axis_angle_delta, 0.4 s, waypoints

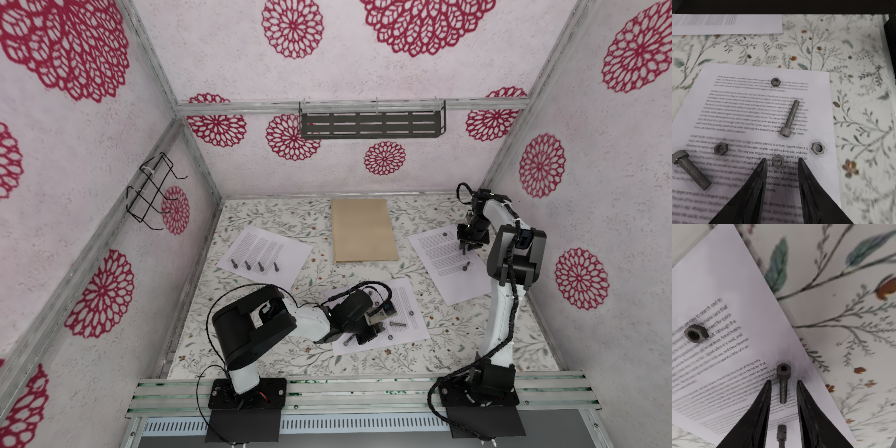R 462 -412 17, 3 -1 -100, -25 -97 0, 27. L 178 -63 22, 19 -70 -69, -97 -26 0, 33. Camera -125 61 880, 63 0 -77, -1 -100 -1

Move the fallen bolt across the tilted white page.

right position: -0.2 0.1 -0.1; rotation: 0.73 0.67 0.11 0.3; gripper: 2.8
left position: 0.3 0.0 -0.6; rotation: 0.85 0.53 0.07 1.1; gripper: 3.3
